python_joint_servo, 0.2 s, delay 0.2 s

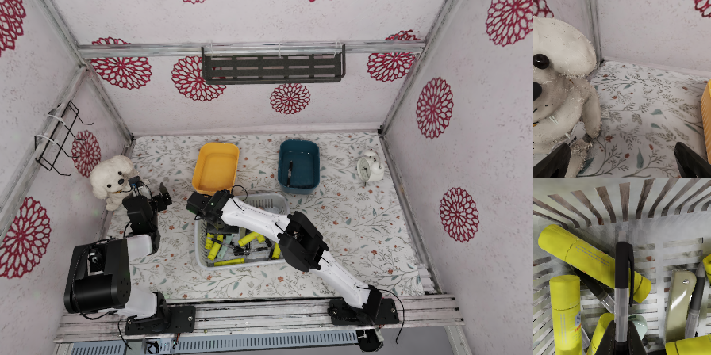R joints 61 141 127 -68 8 63, 277 122 48, 19 3 -98, -5 -100 -4, 9. L joints 7 87 26 45 -9 -4, 395 383 130, 91 27 -30, 29 -96 1, 92. Camera -113 1 951, 55 -3 -83, -4 -100 1
right.servo_j([1.060, 2.461, 2.223, -1.184, 0.138, 1.093])
right.gripper.move(0.009)
left.servo_j([0.124, 1.524, 0.452, 0.792, -0.158, -0.065])
left.gripper.move(0.092)

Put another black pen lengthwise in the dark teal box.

right.servo_j([1.057, 2.397, 2.450, -1.418, 0.192, 1.054])
right.gripper.move(0.000)
